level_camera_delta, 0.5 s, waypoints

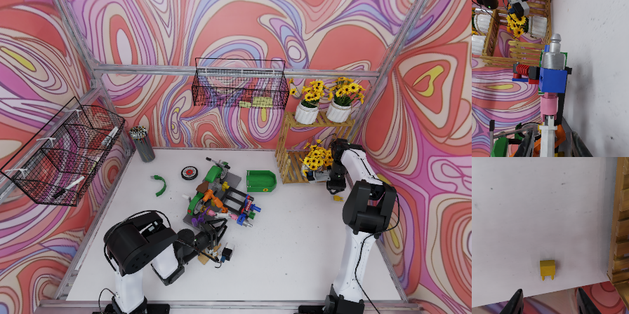R 442 739 539, 18 98 5, 20 -9 97, 45. L -28 747 366, 72 16 68, -2 98 -21, 31. Camera 818, 2 72 70, 100 -2 0

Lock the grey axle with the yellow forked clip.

R521524498489499493501 L501497500501500499501
